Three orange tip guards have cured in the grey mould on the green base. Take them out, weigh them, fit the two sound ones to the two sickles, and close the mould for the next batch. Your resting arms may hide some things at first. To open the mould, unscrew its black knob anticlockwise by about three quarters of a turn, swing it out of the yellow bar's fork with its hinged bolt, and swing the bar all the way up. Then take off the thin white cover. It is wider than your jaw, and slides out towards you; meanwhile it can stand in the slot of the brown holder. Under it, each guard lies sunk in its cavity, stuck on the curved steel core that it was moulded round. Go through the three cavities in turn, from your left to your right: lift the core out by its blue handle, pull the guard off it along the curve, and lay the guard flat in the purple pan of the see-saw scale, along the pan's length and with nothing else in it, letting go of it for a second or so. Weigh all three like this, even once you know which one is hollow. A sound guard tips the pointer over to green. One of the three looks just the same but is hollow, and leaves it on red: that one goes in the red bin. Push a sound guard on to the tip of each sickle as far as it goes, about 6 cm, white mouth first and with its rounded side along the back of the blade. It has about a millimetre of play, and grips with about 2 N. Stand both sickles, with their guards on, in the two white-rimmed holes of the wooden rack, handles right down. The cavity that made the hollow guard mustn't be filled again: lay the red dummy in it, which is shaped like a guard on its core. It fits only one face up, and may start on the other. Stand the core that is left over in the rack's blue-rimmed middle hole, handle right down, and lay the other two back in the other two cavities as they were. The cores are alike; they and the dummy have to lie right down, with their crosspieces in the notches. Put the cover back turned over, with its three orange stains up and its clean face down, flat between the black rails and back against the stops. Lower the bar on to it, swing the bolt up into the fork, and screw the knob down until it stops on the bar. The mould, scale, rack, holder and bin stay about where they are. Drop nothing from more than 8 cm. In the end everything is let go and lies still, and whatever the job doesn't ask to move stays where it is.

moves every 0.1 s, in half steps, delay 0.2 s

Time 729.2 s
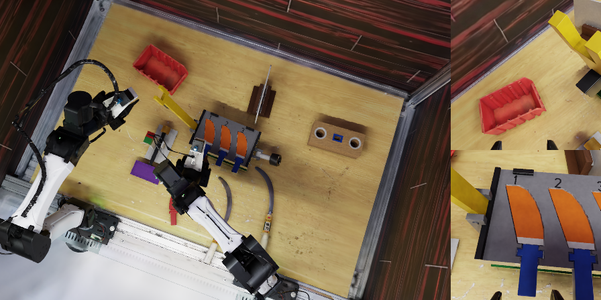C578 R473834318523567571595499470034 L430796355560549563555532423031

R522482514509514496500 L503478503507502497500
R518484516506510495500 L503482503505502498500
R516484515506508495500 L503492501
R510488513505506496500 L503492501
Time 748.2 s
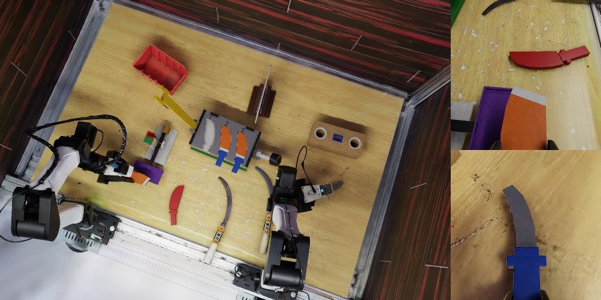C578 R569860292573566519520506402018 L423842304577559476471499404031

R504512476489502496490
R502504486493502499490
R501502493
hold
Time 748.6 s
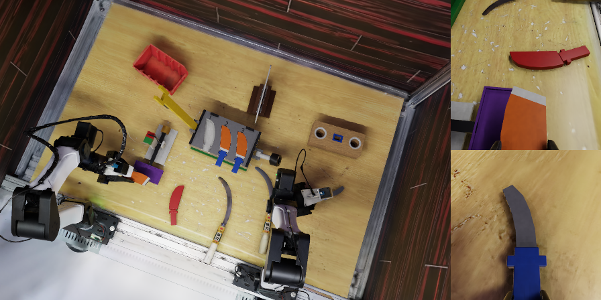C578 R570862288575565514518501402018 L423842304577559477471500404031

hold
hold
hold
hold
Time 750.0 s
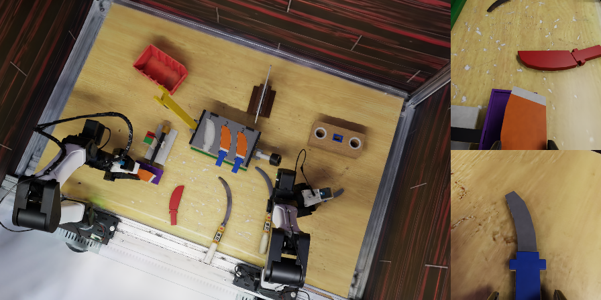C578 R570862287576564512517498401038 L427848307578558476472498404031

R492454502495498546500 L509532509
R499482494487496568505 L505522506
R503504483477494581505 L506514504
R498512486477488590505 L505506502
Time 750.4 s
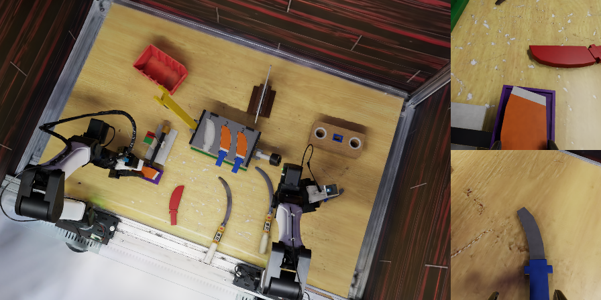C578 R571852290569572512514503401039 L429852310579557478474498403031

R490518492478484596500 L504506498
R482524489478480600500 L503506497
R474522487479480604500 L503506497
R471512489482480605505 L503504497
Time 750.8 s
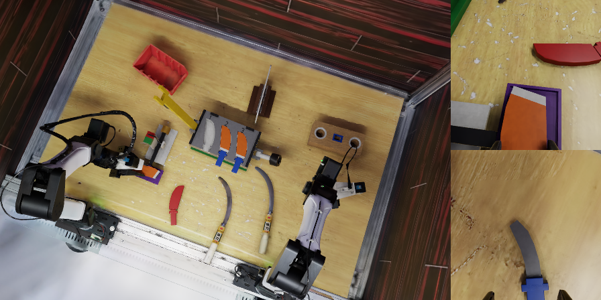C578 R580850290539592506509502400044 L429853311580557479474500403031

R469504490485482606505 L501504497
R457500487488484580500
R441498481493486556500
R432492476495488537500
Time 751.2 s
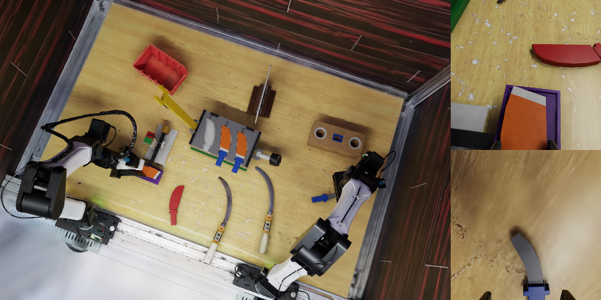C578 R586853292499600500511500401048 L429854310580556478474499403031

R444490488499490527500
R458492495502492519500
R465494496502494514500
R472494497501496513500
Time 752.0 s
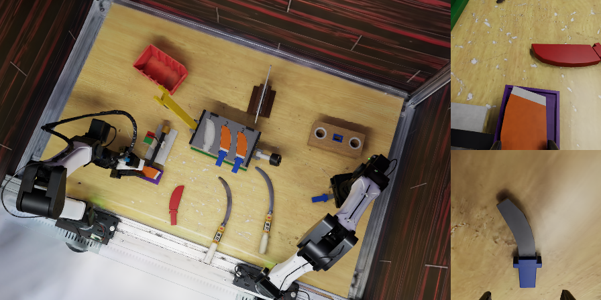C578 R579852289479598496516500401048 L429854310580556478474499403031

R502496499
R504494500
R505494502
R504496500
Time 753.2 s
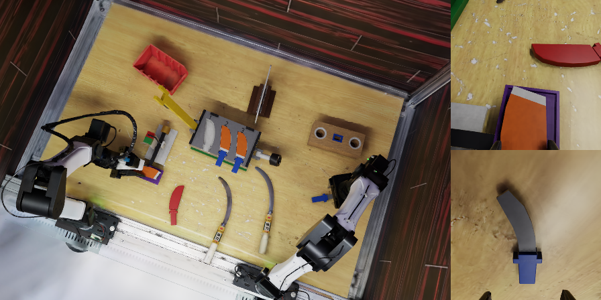C578 R578852289478598497517500401048 L429854310580556478474499403031

R489566505 L481456506504500514500
R504542514504502494500 L478448510510502533500
R508528512504502494500 L477450513518504549500
R506520508 L477466506518502569500
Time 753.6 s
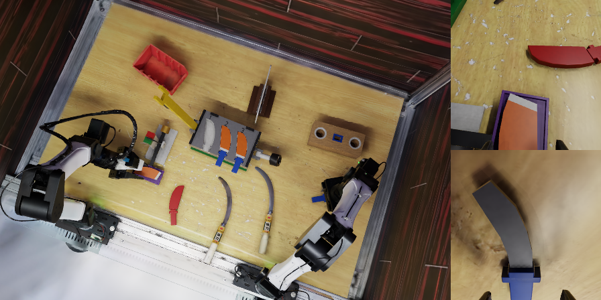C578 R575860287479598495519500402048 L429851310578559478474498403043

R502518504 L474476501517500580500
R501516502 L471490504511494563500
R500514500 L469500510506488541500
R497514499 L472506511503488525500
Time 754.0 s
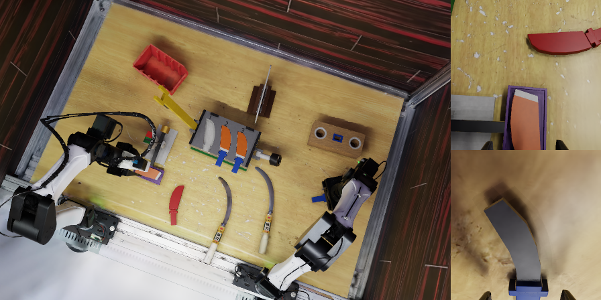C578 R576861289481598498519502402048 L429843311559579481467502405043

R497514497 L482500513504492514500
R497512497 L489496514506494508500
R498510496 L493494514507494506500
R498508496 L498492514506496504500
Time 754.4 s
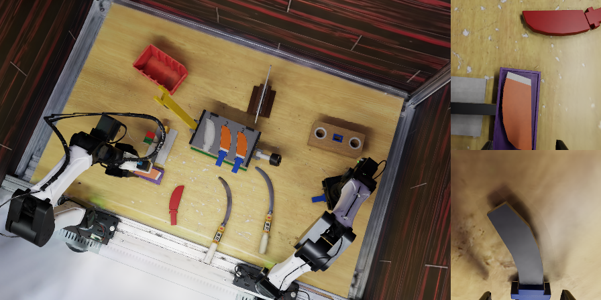C578 R576862289482598498518501402048 L426844310549586482470497405043

R499504498 L500492513507498501500
L502494508
L501496502
hold
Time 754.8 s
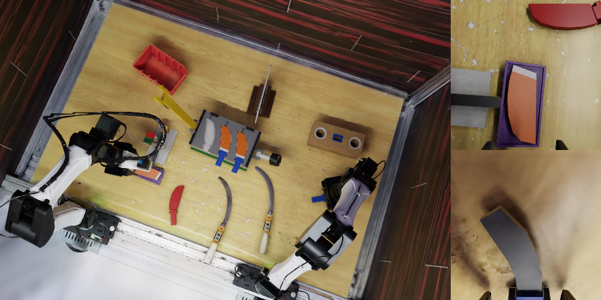C578 R576863289481598497518500402048 L425844311547587485472499404043

hold
hold
hold
R500500500500500500460 L507532497513500494500
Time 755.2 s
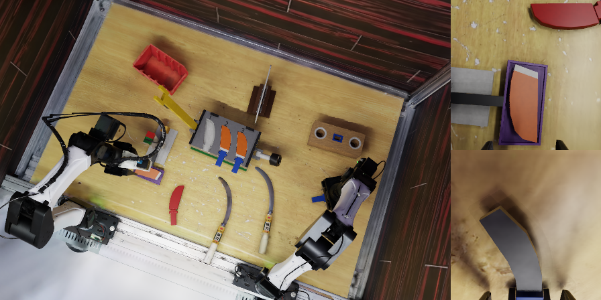C578 R576863289481598497518500402048 L425843312547587486472500404043

R500500500500500500460 L511562495524498491500
R500472500500500500469 L515580493531498490500
R499446503502500499473 L524576504533498490500
R502430514516492491473 L532554523528498489500
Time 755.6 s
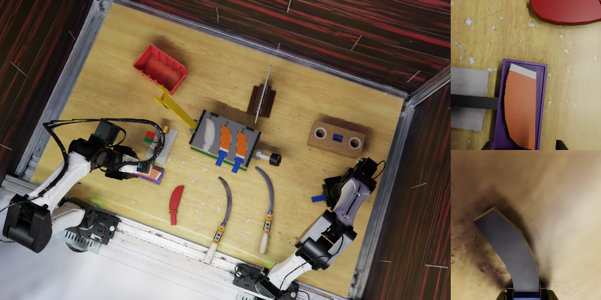C578 R576863289481598497518500402028 L424849309548587490473504404043

R507420530533482481473 L533540529522496490500
R510420546553472467490 L526520528515496493500
R512426556566462457490 L517514519509498496500
R516436569574456451490 L506512508
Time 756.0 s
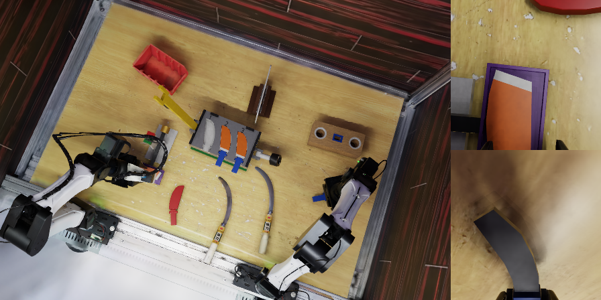C578 R576858289484599500521504402028 L427858309551586499473515405043

R524440581576452445490 L503512501
R529436592578450440490 L500512496
R532428600580448435490 L499512494
R534418603581448428490 L498510495
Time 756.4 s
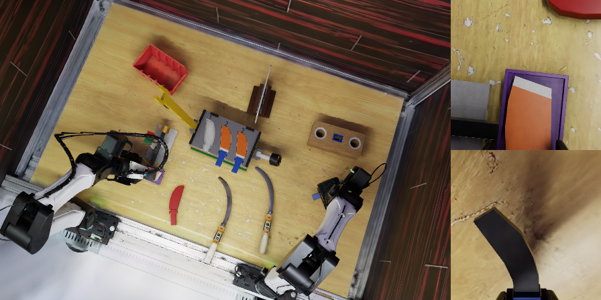C578 R574854292500597525540523411028 L429858311553585502474519405043

R537410604582450423490 L499506498
R537402606582452419490
R537392606583452416490
R536382607583454412490
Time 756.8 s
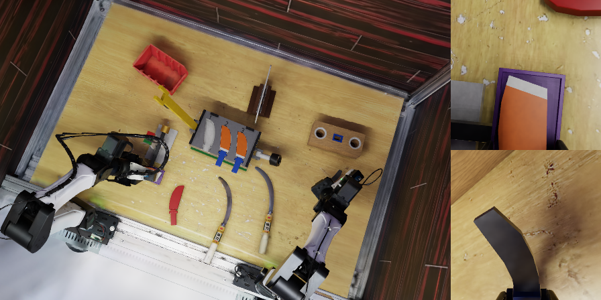C578 R575853299515584552565531430028 L429859311552585502474518405043

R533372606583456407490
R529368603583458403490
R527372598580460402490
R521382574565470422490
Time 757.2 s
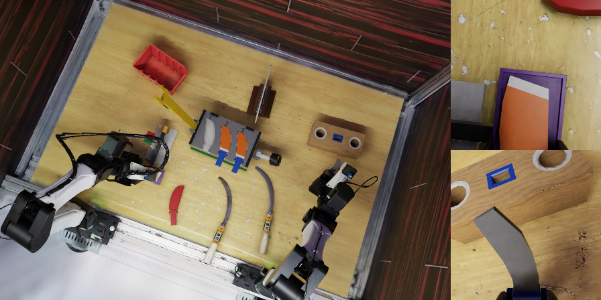C578 R578849309526560575585523453028 L429859311552585502474518405043

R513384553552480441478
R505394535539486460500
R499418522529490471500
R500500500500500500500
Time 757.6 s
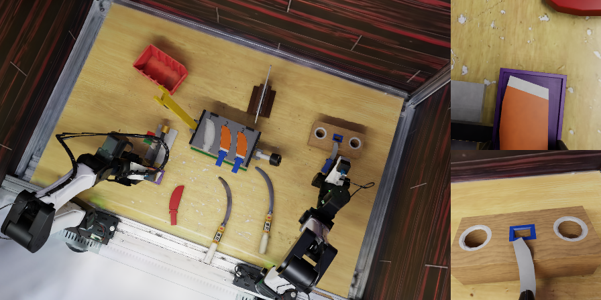C578 R581843317529535589594507466000 L429859311552585502474518405043

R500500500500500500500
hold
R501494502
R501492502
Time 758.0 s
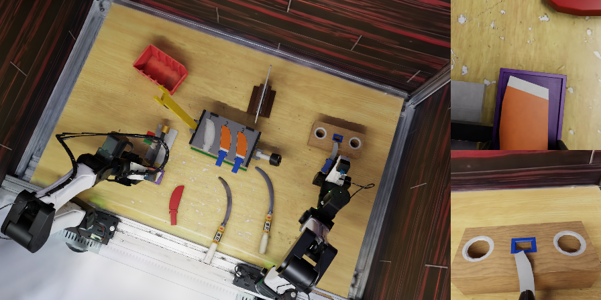C578 R582841318529532590594505467000 L429859311552585502474518405043

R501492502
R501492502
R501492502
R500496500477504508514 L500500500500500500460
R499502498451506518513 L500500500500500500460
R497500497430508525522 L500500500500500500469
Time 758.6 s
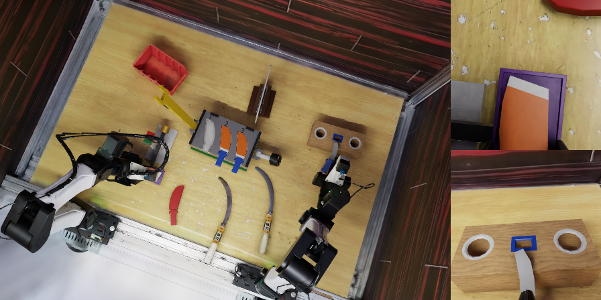C578 R581842317529534589594505467001 L429859311552585502474518405037

R498498490419510526513 L500500500500500500469
R489526472405512532520 L500500500500500500469
R480552452395514539514
R476564443389514542520
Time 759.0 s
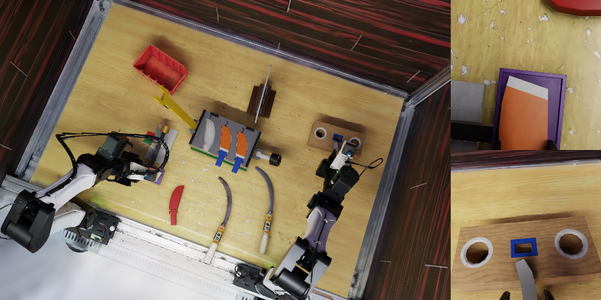C578 R583837322528558577593505463026 L429859311552585502474518405031

R473568431388514543513
R472554429414512533507 L501484502
R473534431444510521500 L500468500
R475516436466506513500 L502468504
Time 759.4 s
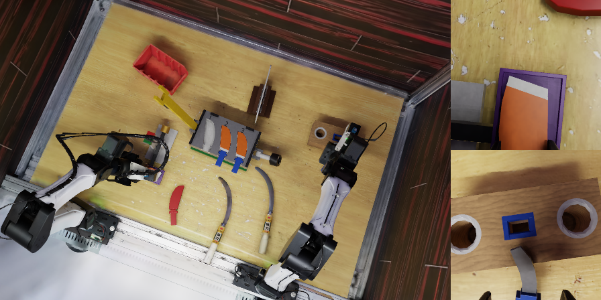C578 R583842323518589542590502457048 L429859311552585502474518405031

R487502462482504508500 L506470508
R494494481491504504500 L506480508
R498492490496504502500 L506484508
R500490496 L507482510
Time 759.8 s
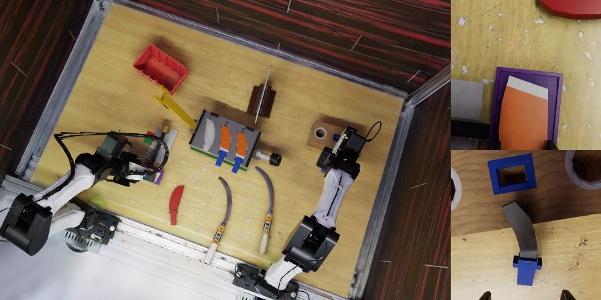C578 R579847316512596525590501456048 L428857310551586501474516405031

R503490501 L506482513505500498490
R503488503 L506484513505500498490
R504490505 L504490509
R503492503 L502496505
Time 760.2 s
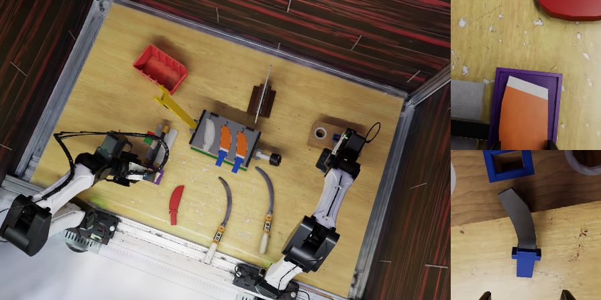C578 R579846315511597523589501454048 L428856310551586501474516405031

R503494501
R501494502
R501496502
R503496501
R501496502
R501496502
R501496502
R501496502
R501496502
hold
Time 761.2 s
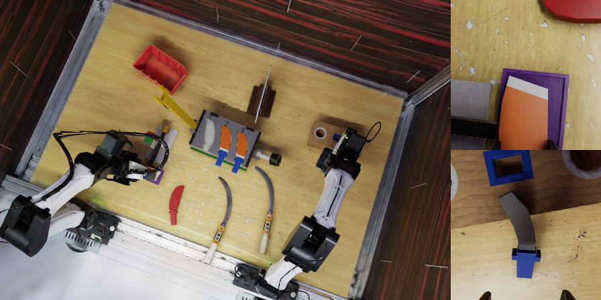C578 R579846315512596524589501454048 L429855311552586502474517405031

hold
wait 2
R502524504498502501500 L500480500
R504542509 L500464500
R502548510497502503500 L499462498
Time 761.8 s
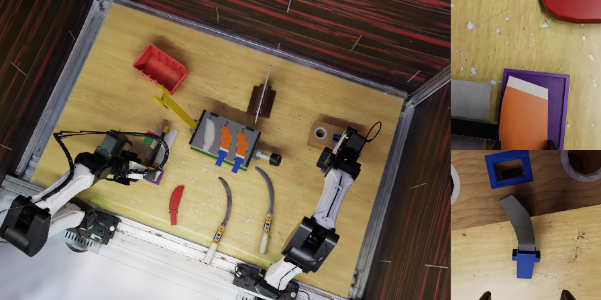C578 R579845315512596525589501454048 L429855311552586502474518405031

R501560506494502505500 L497464493
R498572501490502507500 L491476484493500503490
R496574500488502508500 L491478484493500503490
R495568498490502507500 L492480486493500503490
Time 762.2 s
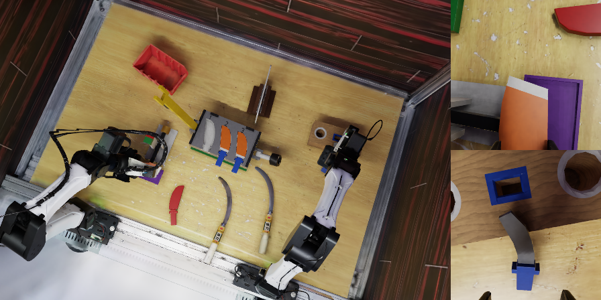C578 R581846318514595527588501453048 L430848313553584505474522406031

R493558494490502507500 L492486488495500502490
R493556494491500504500 L492494488495500502490
R493558494491500504500 L492500488495500502490
R492562493490500507500 L493502490
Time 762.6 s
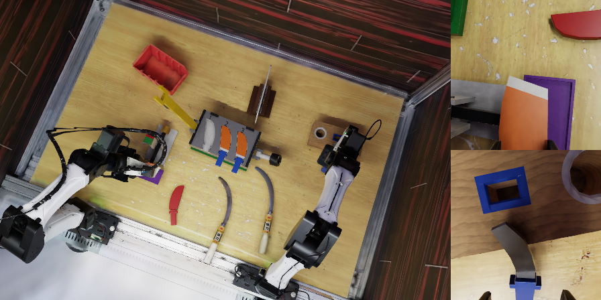C578 R581850319513595527588501452048 L430845312553585504474521406031

R490564493490500507500 L496502491
R490560493490500507500 L497500493
R490554492489500505500 L498500495
R489548490489500505500 L498500496
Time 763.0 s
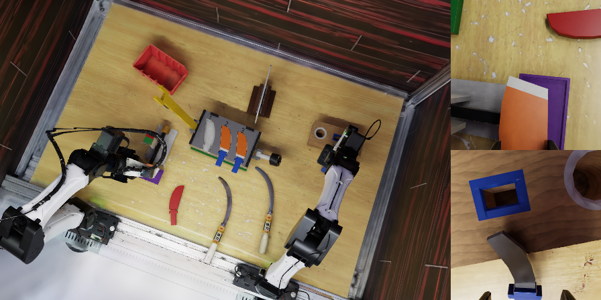C578 R582852320514595527588501452048 L429845311552585503474519405031

R489546490490500507500
R488546488490500507500
R488546488488498508500
R488542488489498505500
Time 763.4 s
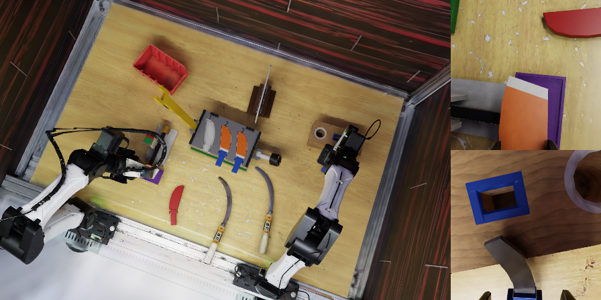C578 R582853320514595527588501452048 L429845311552586502474518405031

R490526492493498503500
R494508496
hold
R503496501
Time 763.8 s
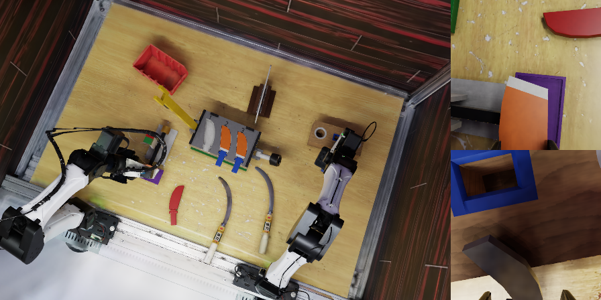C578 R580859318511597522588501452048 L429845311552586502474518405031

R503496501
R503496501
R503496501
R503496501
R503496501
R503496501
R503496501
R503496501
R503496501
R503496501
R501496502
R501496502
hold
R503498501500500500460
R500498500500500500460
R500500500500500500469
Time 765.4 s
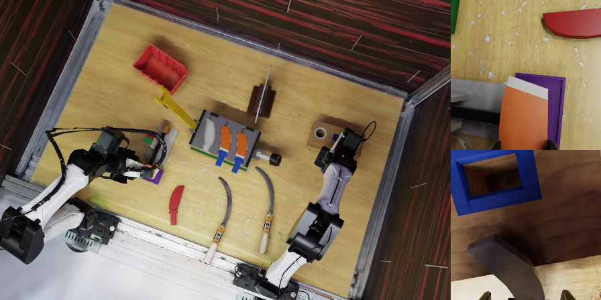C578 R580859318511597522588501452040 L429845311552585502474518405031

R500500500500500500473
R501500502502500499473
R501500502502500499473
R501474502
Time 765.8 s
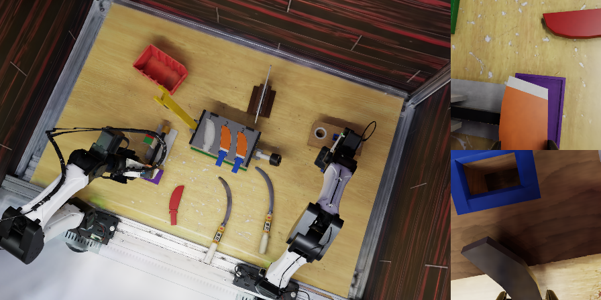C578 R580859318511597522588501452028 L429845311552585502474518405031

R501450502
R502432504517500494490
R502422505533498490490
R500422504553494482490
R503426512571492478490
R511430524582488472490
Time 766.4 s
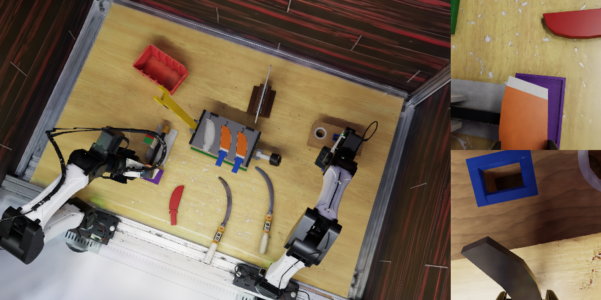C578 R580853317513595527588502453028 L429845311552585502474518405031

R517426538588486466490
R521416550594482459490
R520404553597480453490
R520392553598478449490
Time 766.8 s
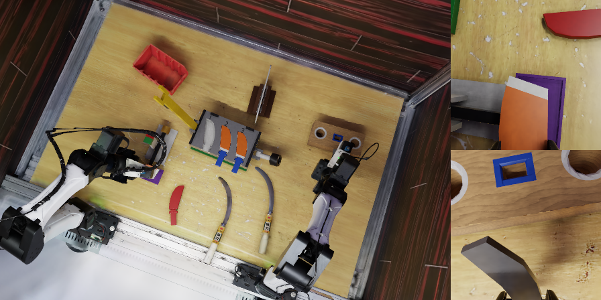C578 R578850314520582554590507457028 L429845311552585502474518405031

R519380551598478444490
R518384545578482454490
R513398538559486465490
R509424529538490476490
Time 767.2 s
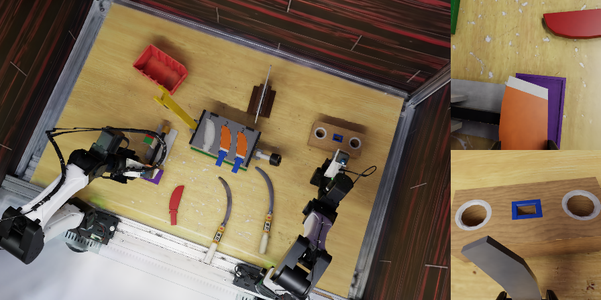C578 R579845317526554580594505466028 L429845311552585502474518405031

R503452516524494485490
R501472506516496491490
R499482503510496493490
R499486503508498494490
